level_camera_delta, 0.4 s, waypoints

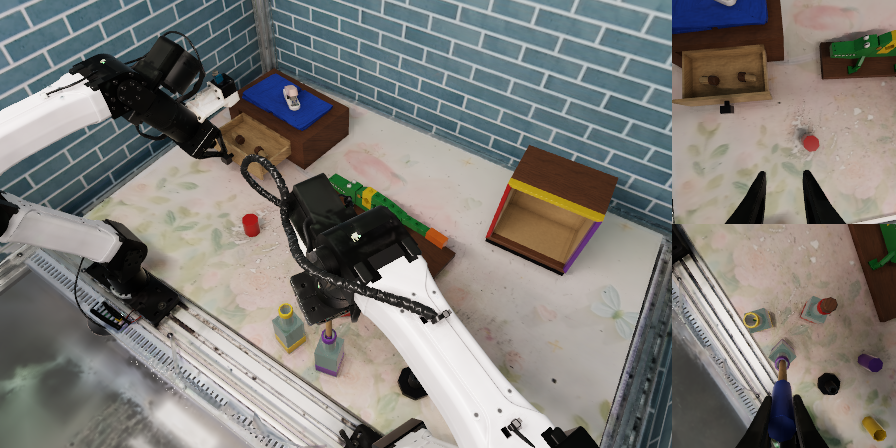R -13 586 326, -14 94 30, 90 0 43, 17. L -229 604 662, 37 86 37, 71 0 -71, 30. Camera 817, 0 78 62, 100 0 0

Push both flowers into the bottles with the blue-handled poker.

R499539500500499501486 L499500499500500499501
